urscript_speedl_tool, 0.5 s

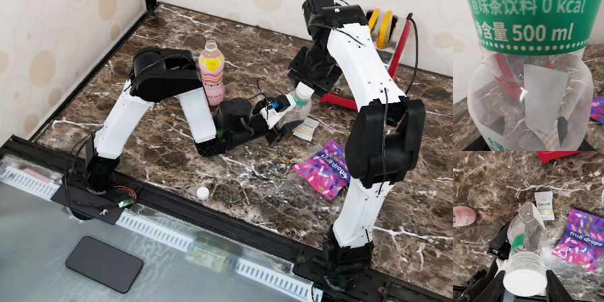R 180 708 740, -8 95 31, 82 24 -52, 40. L 169 838 787, 87 5 49, 45 33 -83, 58. Camera 929, 0 79 62, 100 0 0

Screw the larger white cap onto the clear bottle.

speedl(in_tool([0.000, -0.001, 0.001, -0.01, 0.00, 0.00]), a=5) # right
rq_move(100) # right
speedl(in_tool([0.004, -0.001, 0.001, -0.01, 0.00, -0.01]), a=5) # left
rq_move(207) # left
